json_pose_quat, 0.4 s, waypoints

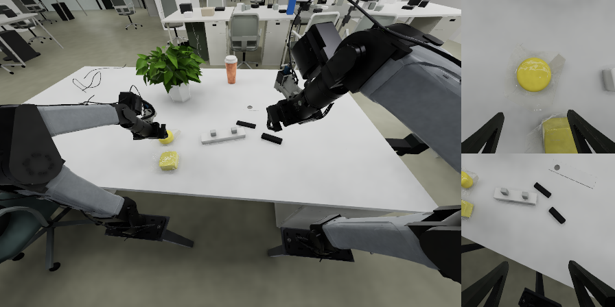R 280 -174 283, 44 19 -88, 41 -91 0, 91. L 370 353 98, 47 5 -88, 11 -99 0, 92. Camera -69 -55 577, 60 8 -80, 9 -100 -3
{"right": {"position": [0.280, -0.174, 0.283], "rotation": [0.050, -0.947, -0.206, -0.242], "gripper": 0.091}, "left": {"position": [0.370, 0.353, 0.098], "rotation": [0.014, -0.969, -0.052, -0.242], "gripper": 0.092}}

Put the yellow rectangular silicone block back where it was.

{"right": {"rotation": [0.050, -0.947, -0.205, -0.242], "gripper": 0.092}, "left": {"position": [0.255, 0.284, 0.085], "rotation": [0.026, -0.963, -0.094, -0.250]}}
